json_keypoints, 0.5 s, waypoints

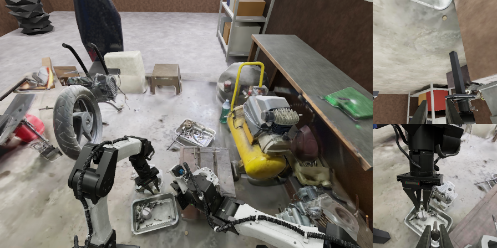R 216 48 484, 54 70 -47, 78 -62 -3, 10. L 239 142 359, -42 -44 -80, 65 -76 7, 21. Camera -84 -14 1118, 70 5 -71, 8 -100 1
{"right": {"points": [151.1, -36.2, 539.8, 204.1, 57.2, 484.3, 227.6, 38.6, 483.6]}, "left": {"points": [288.8, 194.1, 454.3, 251.9, 126.3, 360.1, 225.4, 157.1, 357.2]}}

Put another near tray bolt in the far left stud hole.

{"right": {"points": [221.2, -99.8, 598.4, 256.9, -41.0, 499.2, 273.2, -60.3, 496.9]}, "left": {"points": [280.8, 190.2, 380.7, 230.9, 139.7, 281.9, 228.5, 179.3, 271.4]}}
